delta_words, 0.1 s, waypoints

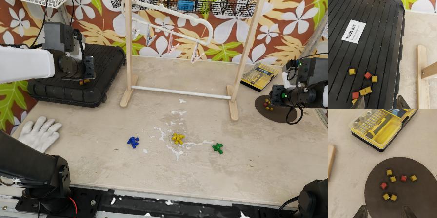R 417 445 521, 13 64 76, 99 -3 -15, 38. L -252 386 568, 1 60 80, 100 -5 3, 38. Camera 539, 2 71 71, 100 -3 0

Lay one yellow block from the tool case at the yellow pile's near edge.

R right 18 down 24 away 2 tipnear 18 cw 5 tipleft 5 close 15 L left 21 down 5 near 2 tipnear 21 ccw 3 tipleft 1 close 14
